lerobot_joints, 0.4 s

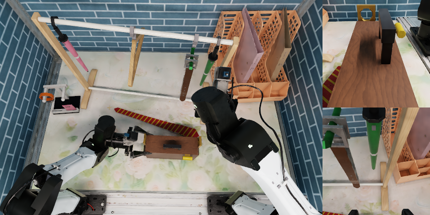R joints 40 82 101 -65 37 30, 324 -167 384, 82 -11 -56, -12 -99 3, 38. L joints -25 89 30 30 65 26, 222 29 141, -6 -98 -20, -100 6 1, 68. Camera 53 -17 922, 38 0 -92, 1 -100 0
{"right_j1.pos": 40.1, "right_j2.pos": 82.1, "right_j3.pos": 101.2, "right_j4.pos": -64.9, "right_j5.pos": 36.9, "right_j6.pos": 29.9, "right_grip.pos": 42, "left_j1.pos": -25.2, "left_j2.pos": 89.1, "left_j3.pos": 30.2, "left_j4.pos": 29.8, "left_j5.pos": 65.3, "left_j6.pos": 25.7, "left_grip.pos": 74}

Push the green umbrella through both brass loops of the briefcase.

{"right_j1.pos": 36.5, "right_j2.pos": 82.5, "right_j3.pos": 93.9, "right_j4.pos": -34.2, "right_j5.pos": 42.6, "right_j6.pos": 15.8, "right_grip.pos": 41, "left_j1.pos": -22.1, "left_j2.pos": 85.1, "left_j3.pos": 24.9, "left_j4.pos": 32.0, "left_j5.pos": 64.3, "left_j6.pos": 24.7, "left_grip.pos": 31}
